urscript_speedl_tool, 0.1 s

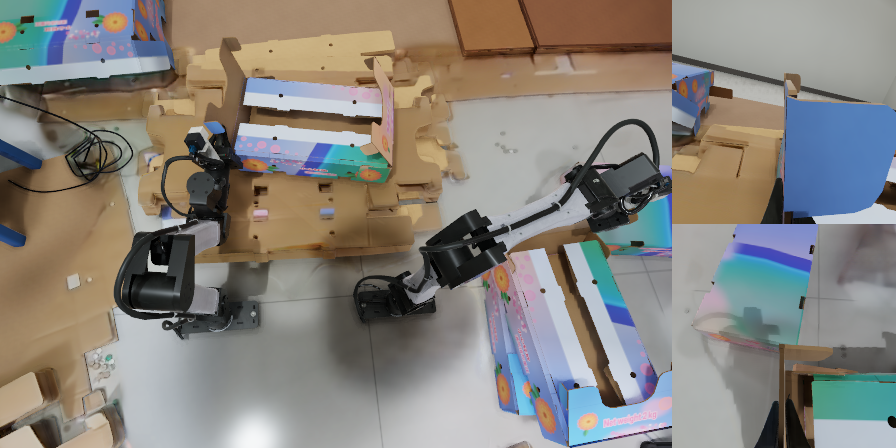R 612 741 322, 70 71 12, 16 1 -99, 3. L -253 773 537, 3 -15 99, 97 -25 -6, 3. Camera 1017, 3 93 36, 100 -3 0

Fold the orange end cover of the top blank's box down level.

speedl(in_tool([0.000, 0.000, 0.000, 0.00, 0.00, 0.00]), a=5) # right
rq_move(255) # right
speedl(in_tool([0.000, 0.000, 0.000, 0.00, 0.00, 0.00]), a=5) # left
rq_move(255) # left
